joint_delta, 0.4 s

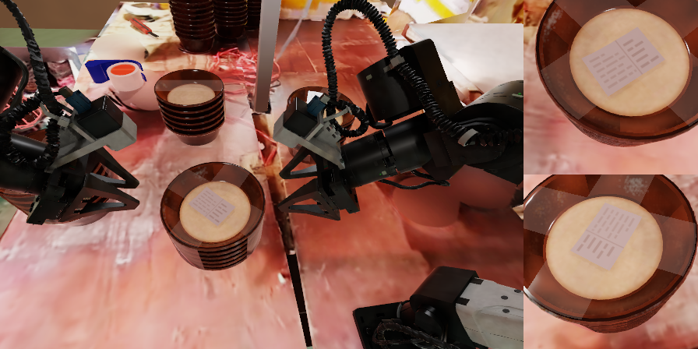R joints 29 58 46 -41 -37 -33, 179 -98 182, 14 76 -63, 97 -24 -7, 59. L joints -20 64 54 -54 39 49, 192 125 183, 9 -71 -70, -98 -18 5, 33. Camera -15 -14 465, 62 -14 -78, -13 -99 7

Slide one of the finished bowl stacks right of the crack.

R501498499498500506499 L501502501487511502499
